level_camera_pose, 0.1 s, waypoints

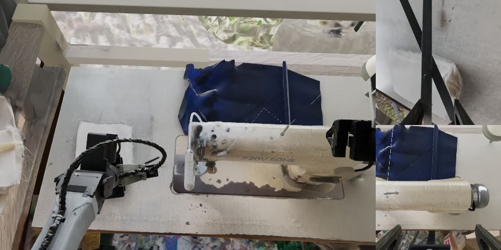R 315 506 212, 2 88 47, 100 -1 -4, 93. L -189 746 209, -5 93 36, 13 37 -92, 40. Camera 822, 0 91 42, 100 0 0
R579626303502588547600499496093 L453687302495593536513537408040

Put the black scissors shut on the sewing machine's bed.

L465686286495581558507558419035
